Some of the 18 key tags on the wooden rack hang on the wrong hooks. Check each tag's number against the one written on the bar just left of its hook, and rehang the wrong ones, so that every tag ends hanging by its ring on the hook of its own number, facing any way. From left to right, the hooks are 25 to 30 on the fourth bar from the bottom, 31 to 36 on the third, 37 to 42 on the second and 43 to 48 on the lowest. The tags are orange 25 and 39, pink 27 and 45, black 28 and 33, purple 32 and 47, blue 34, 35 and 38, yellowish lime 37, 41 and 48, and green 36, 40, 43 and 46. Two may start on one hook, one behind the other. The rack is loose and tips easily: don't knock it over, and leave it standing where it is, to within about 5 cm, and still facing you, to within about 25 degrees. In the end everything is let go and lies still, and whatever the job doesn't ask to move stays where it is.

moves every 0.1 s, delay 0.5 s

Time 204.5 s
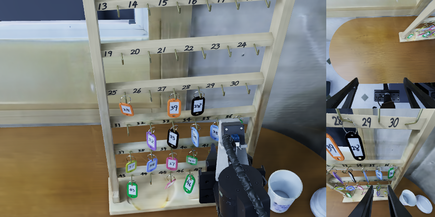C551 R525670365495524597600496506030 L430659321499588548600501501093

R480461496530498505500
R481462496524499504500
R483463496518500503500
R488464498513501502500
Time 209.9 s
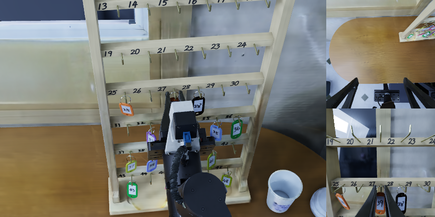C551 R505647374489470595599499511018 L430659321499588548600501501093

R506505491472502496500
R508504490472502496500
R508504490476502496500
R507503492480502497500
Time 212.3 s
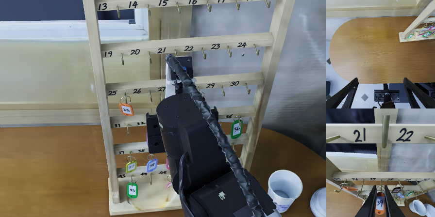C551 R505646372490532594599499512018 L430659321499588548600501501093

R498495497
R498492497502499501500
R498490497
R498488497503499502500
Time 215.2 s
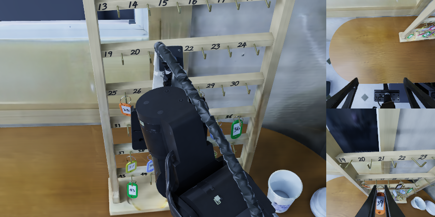C551 R500635366489531594599503510018 L430659321499588548600501501093

R492515503497499498500
R494511502
R498505500
hold
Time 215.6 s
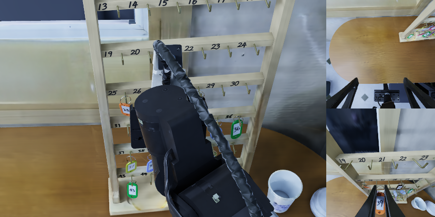C551 R500635366489531594599503510018 L430659321499588548600501501093

hold
hold
R500503500
R499506501499500499500
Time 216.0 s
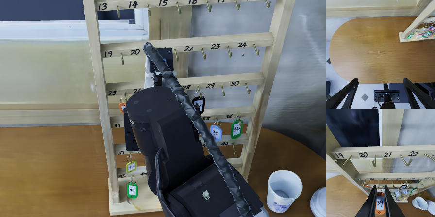C551 R498639367489534594599502511018 L430659321499588548600501501093

R498509502
R498512503498500498500
R497515504498500498500
R496515505498500498500
R496515505498500498500
R496513506498500498500
R496512505
R497511504498500498500
R497509504
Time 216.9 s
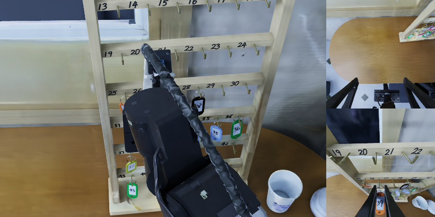C551 R497640368489535593599501511018 L430659321499588548600501501093

R497509503
R498506503
R499504502
R499504502
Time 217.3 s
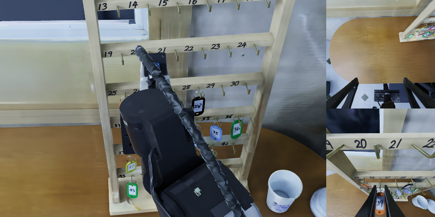C551 R496644369490537592599500511018 L430659321499588548600501501093

R499504502
R499504502
R499503501
R499503501
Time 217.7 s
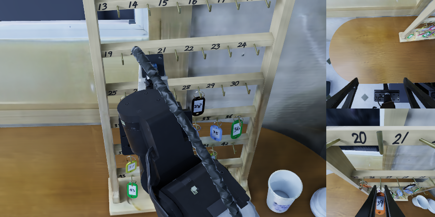C551 R496645369490538592599499511018 L430659321499588548600501501093

hold
hold
hold
R500498501
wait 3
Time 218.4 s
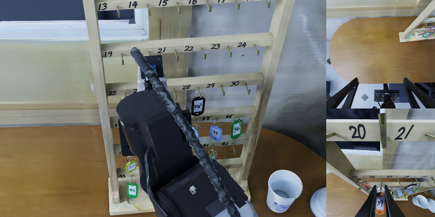C551 R496647370490539592599498511018 L430659321499588548600501501093

R500499500500500500514
R500500500500500500514
R500499500500500500509
hold
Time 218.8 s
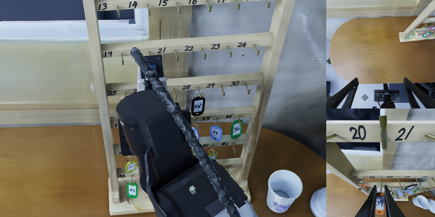C551 R496646370490538592599499511018 L430659321499588548600501501093

hold
hold
R501499494
R502499488
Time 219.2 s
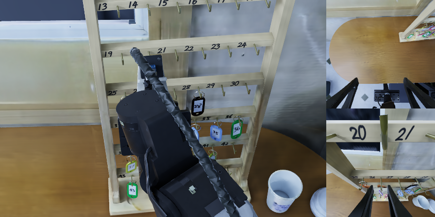C551 R496646370490538592599499511030 L430659321499588548600501501093

R503499482
R505495477502500501500
R510494477508501503500
R513496479513501505500
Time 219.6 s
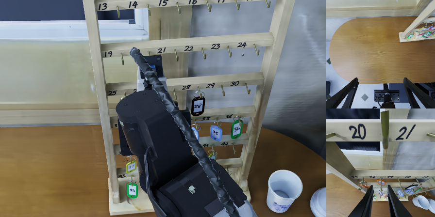C551 R496647370490538592599499511031 L430659321499588548600501501093

R516504486516501506500
R515506493519501506500
R513506498522500507500
R512504500524500508500
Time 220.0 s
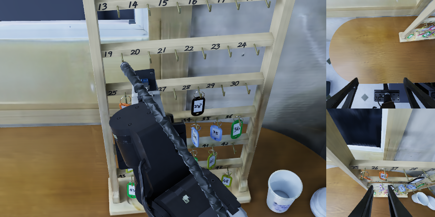C551 R495652366491542590599496512031 L430659321499588548600501501093

R511500501525499509500
R512496502526499509500
R512494503527499509500
R510498503526499509500
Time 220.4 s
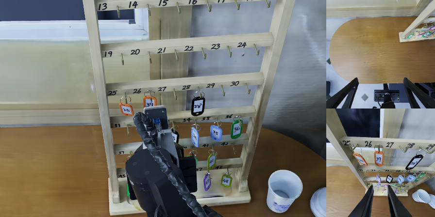C551 R499663361490534593599495512031 L430659321499588548600501501093

R507507504525498508500
R507511504524497507500
R506498502519497506500
R505492501519497506500
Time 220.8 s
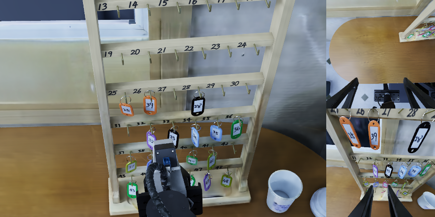C551 R502675360489519598599495512031 L430659321499588548600501501093

R504487500518497506500
R504497501516497505500
R505505501510497502500
R504501501508498502500
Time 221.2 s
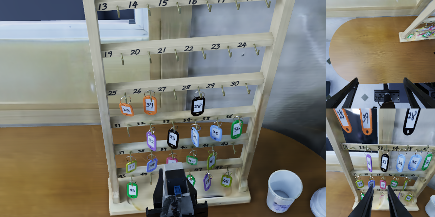C551 R505686362489503599599496511031 L430659321499588548600501501093

R503497501506498501500
R502499501504498501500
R501502502503498500500
R501504504502498499500
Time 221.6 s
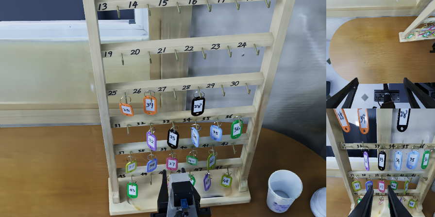C551 R506688363489489599599499511031 L430659321499588548600501501093

R500504505502497499500
R500502506502498499500
R499498505502498500500
R497495504502498500500
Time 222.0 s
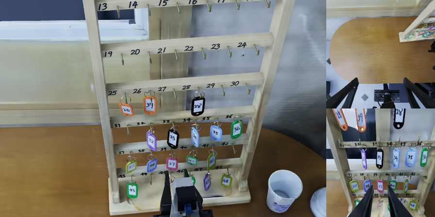C551 R507689363489485598599500511031 L430659321499588548600501501093

R497493503502497500500
R498494502502498500500
R498495502
R498494502
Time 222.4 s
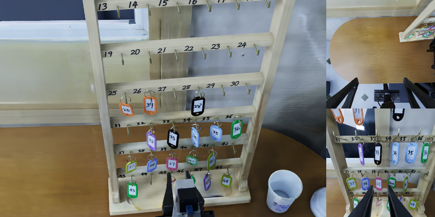C551 R508692364489485598599500511031 L430659321499588548600501501093

R498495502
R499496502
R500498501
hold
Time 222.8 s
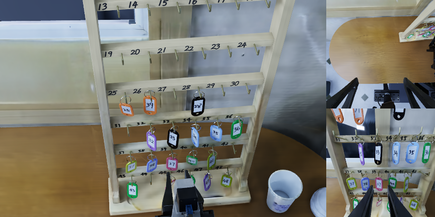C551 R508692365488485598599500512031 L430659321499588548600501501093

hold
hold
R500498503
R499496506
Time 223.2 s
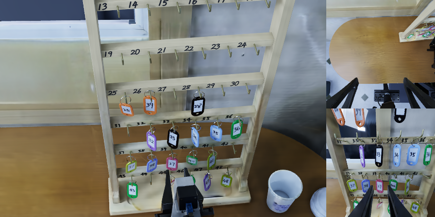C551 R507691365487484598599500513031 L430659321499588548600501501093

R498496509499500499500
R498500511
R497504512497500498500
R497506513497500498500
R497509513496500498500
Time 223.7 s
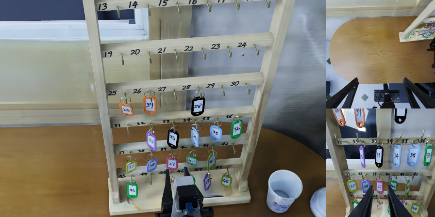C551 R507690366487483598599500513031 L430659321499588548600501501093

R497512513496500497500
R497513511495500497500
R497513510496500498500
R498512508496500498500
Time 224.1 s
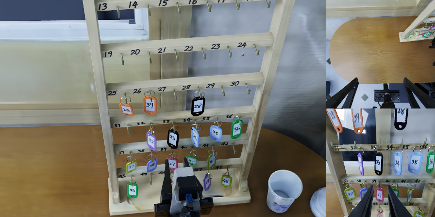C551 R507687369487480597599500513031 L430659321499588548600501501093

R498512507496500498500
R499511504496500498500
R499510503496500498500
R499511502496500498495
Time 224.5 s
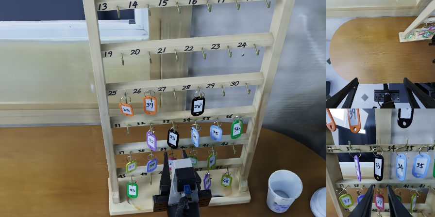C551 R506687372488481597599500513031 L430659321499588548600501501093

R499510502497500499495
R499509502497500499494
R500508502497500499494
R500506501498500499494
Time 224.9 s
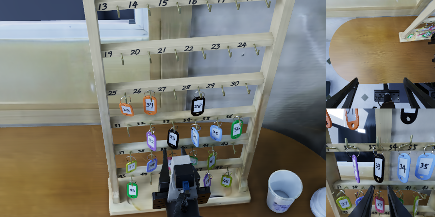C551 R506687374488481597599500513031 L430659321499588548600501501093

R500503501499500500494
R500501500500500500494
R500500500500500501494
R500500500500500500494
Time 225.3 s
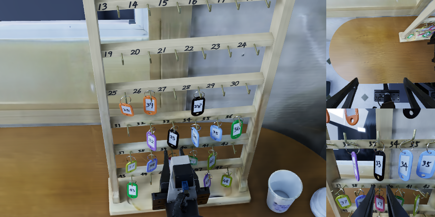C551 R506689374487483598599499513024 L430659321499588548600501501093

R500500500500500500495
R500500500500500500495
R499499498496499500507
R497498497491499499500
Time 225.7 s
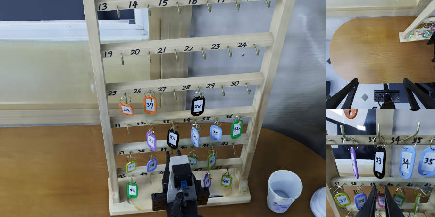C551 R506690374487484598599498513017 L430659321499588548600501501093

R497497496484500498500
R498498494478500497500
R501498493476501497500
R500498493475502497500
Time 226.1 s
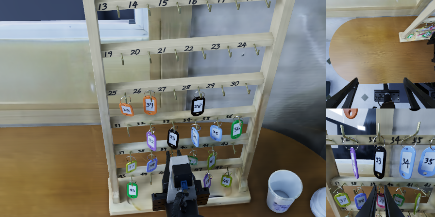C551 R506690374487484598599498513017 L430659321499588548600501501093

R499501493474502496500
R500504492473502496500
R503506492475503496500
R506505492478503497500
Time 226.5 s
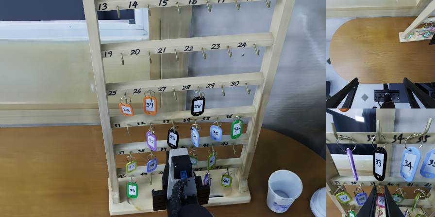C551 R506690374486498599599498514017 L430659321499588548600501501093

R506504492485502497500
R505501491491502498500
R503496492496501500500
R503495493
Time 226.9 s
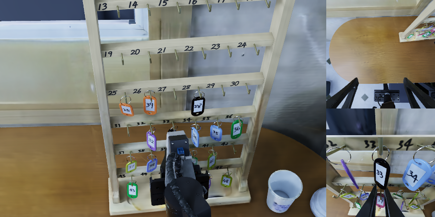C551 R505688374488522597599499513017 L430659321499588548600501501093

R503495494
R503495494
R503495495
R502496497
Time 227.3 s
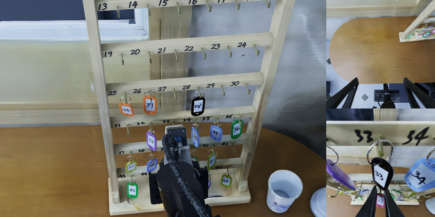C551 R505690374490536593599499511017 L430659321499588548600501501093

R501496499
R500496500
R500497500
R500496500
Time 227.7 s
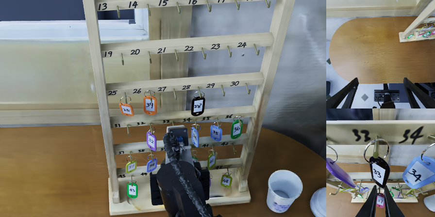C551 R506690372490538592599499511017 L430659321499588548600501501093

R500496500
R500497500
R500498500
hold
